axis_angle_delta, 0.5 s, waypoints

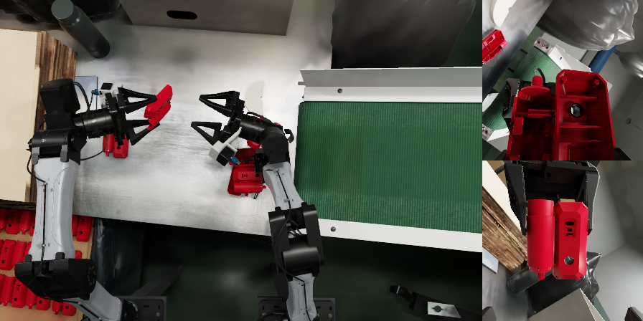R 501 13 234, 25 95 20, 43 -30 85, 94. L 495 115 267, 29 -91 -30, 55 -10 83, 71. Camera 286 -92 1083, 12 1 -99, 0 -100 -1

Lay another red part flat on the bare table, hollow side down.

right position: 0.0 0.0 0.1; rotation: 0.36 -0.74 0.57 0.5; gripper: 9.4
left rotation: 0.99 -0.14 -0.01 0.3; gripper: 6.0
